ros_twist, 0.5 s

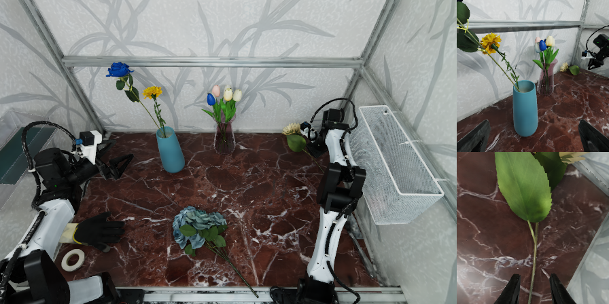R 552 -436 89, 40 -4 -92, 48 -84 25, 28. L 378 282 299, 76 -64 -10, -65 -76 2, 95. Camera -115 -63 885, 64 0 -77, 0 -100 0

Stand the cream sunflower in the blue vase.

right_twist: {linear: {x: -0.002, y: -0.011, z: -0.006}, angular: {x: -0.01, y: 0.03, z: 0.01}}
right_gripper: {position: 0.029}
left_twist: {linear: {x: 0.000, y: 0.000, z: 0.000}, angular: {x: 0.00, y: 0.00, z: 0.00}}
left_gripper: {position: 0.095}
